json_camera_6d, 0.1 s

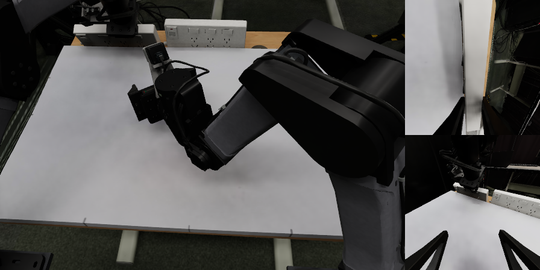R -97 -114 637, -42 -58 70, 90 -39 22, 91. L -191 -276 788, -4 8 100, 2 -100 8, 29. Camera 552, -4 -57 -82
{"right": {"position": [-0.097, -0.114, 0.637], "rotation": [-0.145, -0.715, -0.684, 0.896, -0.389, 0.216], "gripper": 0.091}, "left": {"position": [-0.191, -0.276, 0.788], "rotation": [-0.999, -0.019, -0.038, 0.016, -0.997, 0.080], "gripper": 0.029}}

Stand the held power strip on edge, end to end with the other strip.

{"right": {"position": [-0.096, -0.114, 0.637], "rotation": [-0.147, -0.715, -0.684, 0.895, -0.390, 0.215], "gripper": 0.092}, "left": {"position": [-0.191, -0.274, 0.790], "rotation": [-0.999, -0.020, -0.038, 0.017, -0.996, 0.082], "gripper": 0.000}}
